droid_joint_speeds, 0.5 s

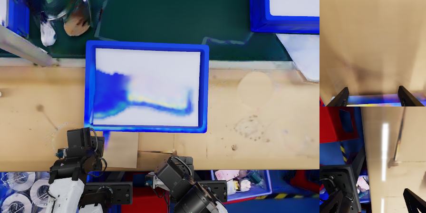R joints 44 63 43 -72 -1 -43, 101 -88 90, -3 -1 -100, 100 -4 -3, 95. L joints 7 74 32 -47 -2 -79, 171 218 14, 1 4 -100, 100 -8 1, 75. Camera 302 4 723, 6 -4 -100, 0 -100 4

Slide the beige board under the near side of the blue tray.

[0.00, 0.00, 0.00, 0.00, 0.00, 0.00, 0.00, -0.67, 0.07, 0.06, 0.04, 0.00, -0.69, 0.19]
